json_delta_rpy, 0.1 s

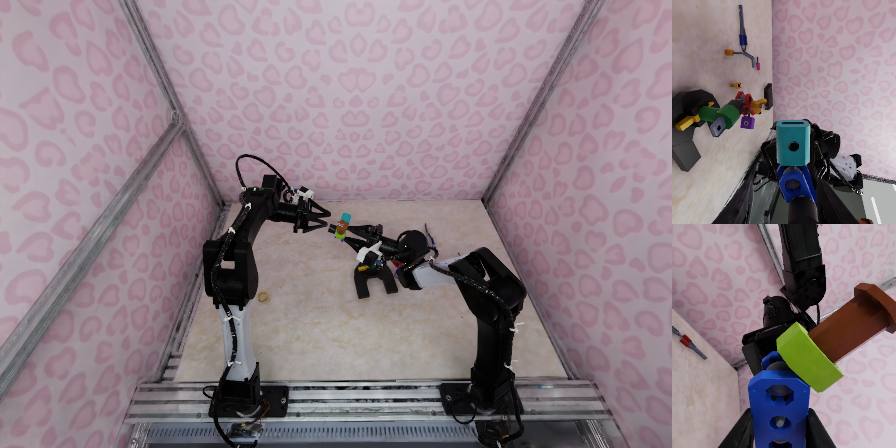R 378 36 238, 27 94 21, 38 -31 87, 32. L 438 104 239, 0 -97 -25, 2 -25 97, 43. Camera -133 67 872, 66 0 -75, -1 -100 -1

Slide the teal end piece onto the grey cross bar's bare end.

{"right": {"position": {"x": -1.2, "y": 0.4, "z": -0.3}, "rotation": {"roll": 0.0, "pitch": 0.5, "yaw": 0.4}, "grip": 0.00}, "left": {"position": {"x": -0.6, "y": -0.9, "z": -1.2}, "rotation": {"roll": 0.0, "pitch": 0.5, "yaw": -0.1}, "grip": 0.48}}
